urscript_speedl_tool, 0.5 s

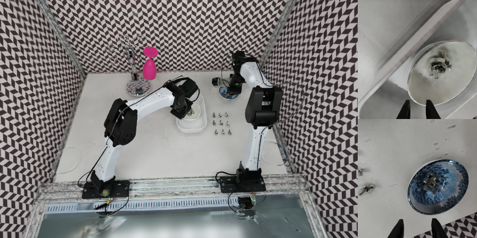R 293 773 661, 5 98 22, 18 -22 96, 34. L 34 796 531, 20 95 24, 59 -31 74, 19. Camera 891, 1 85 53, 100 -1 0

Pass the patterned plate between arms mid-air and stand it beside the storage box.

speedl(in_tool([-0.004, -0.030, 0.028, -0.01, 0.00, -0.01]), a=5) # right
rq_move(161) # right
speedl(in_tool([0.000, 0.000, -0.049, 0.00, -0.01, 0.00]), a=5) # left
rq_move(201) # left
